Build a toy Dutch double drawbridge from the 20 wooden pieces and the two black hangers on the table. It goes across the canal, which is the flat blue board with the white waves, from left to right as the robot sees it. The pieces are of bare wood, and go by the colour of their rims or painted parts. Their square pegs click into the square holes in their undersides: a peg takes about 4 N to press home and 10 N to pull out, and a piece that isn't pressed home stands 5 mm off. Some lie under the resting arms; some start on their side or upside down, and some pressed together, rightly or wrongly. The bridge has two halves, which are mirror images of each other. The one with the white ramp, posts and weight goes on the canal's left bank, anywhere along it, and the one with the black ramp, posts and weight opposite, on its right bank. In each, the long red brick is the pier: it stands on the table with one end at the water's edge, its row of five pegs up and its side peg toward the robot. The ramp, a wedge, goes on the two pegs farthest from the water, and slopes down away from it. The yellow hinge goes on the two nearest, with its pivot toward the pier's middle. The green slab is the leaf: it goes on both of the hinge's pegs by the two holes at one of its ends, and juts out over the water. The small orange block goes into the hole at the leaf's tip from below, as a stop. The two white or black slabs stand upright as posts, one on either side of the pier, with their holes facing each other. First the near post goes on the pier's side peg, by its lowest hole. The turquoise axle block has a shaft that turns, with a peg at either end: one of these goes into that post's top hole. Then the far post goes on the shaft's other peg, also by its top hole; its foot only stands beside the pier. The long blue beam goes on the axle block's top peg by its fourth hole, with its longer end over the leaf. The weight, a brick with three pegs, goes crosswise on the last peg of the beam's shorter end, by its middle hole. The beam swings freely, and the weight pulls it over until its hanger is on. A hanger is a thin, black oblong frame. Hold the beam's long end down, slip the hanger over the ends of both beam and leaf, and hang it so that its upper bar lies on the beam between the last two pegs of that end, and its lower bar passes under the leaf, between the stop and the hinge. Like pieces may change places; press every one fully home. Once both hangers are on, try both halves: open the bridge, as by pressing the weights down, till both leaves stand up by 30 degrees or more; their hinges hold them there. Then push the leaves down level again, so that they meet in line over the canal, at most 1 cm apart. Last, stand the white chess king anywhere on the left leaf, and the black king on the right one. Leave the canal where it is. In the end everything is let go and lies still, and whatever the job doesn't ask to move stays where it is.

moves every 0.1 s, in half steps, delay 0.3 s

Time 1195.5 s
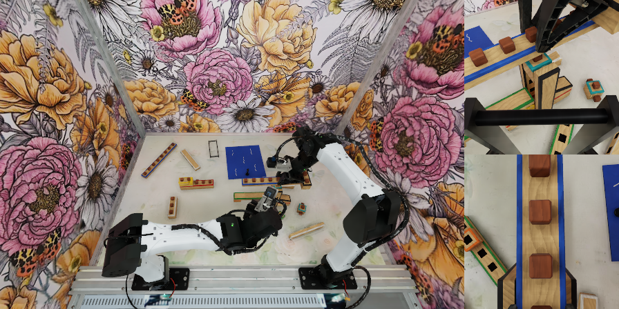C550 R549672357452588499497499600031 L536668331545548575586498449047

R499496490
R499496490
R500496492
R500496492
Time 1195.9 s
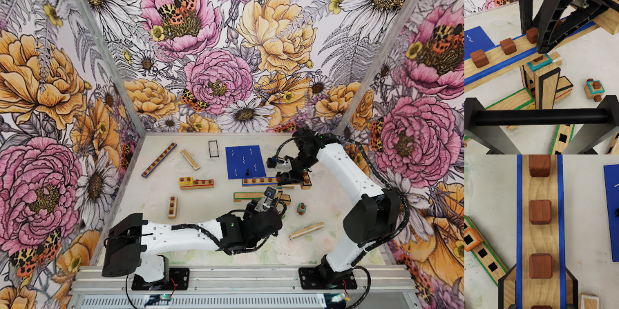C550 R549672357452588499497500600031 L536668331545548575586499449047

R499496490
R499496490
R499496490
R500496492
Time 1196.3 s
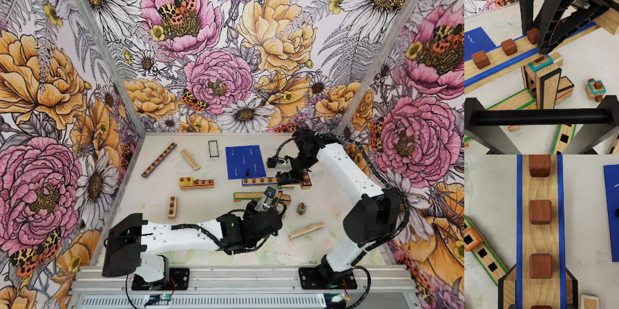C550 R549672357452588499497500600032 L535668332545548575586500449047

R500496492
R500496492
R499496490
R499496490
R500496492
R500498492
R500498492
R500498492
R500496494
R500498494
R500496494
R500498494
R503498494
R504500496500502500490
R504500496
R504500496
R504498496
R504500496
R506498497
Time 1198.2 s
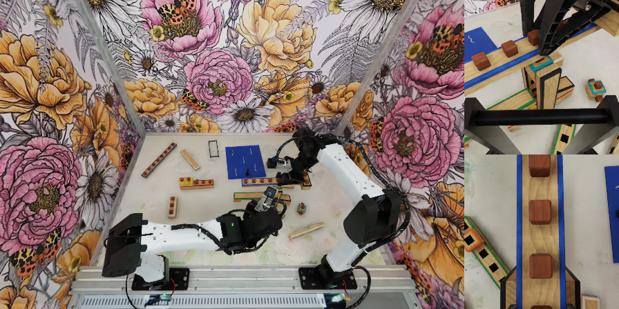C550 R549672357452588499497500600032 L535668332545548575586500449047

R504500499
R504500499
R504500499
R504500499
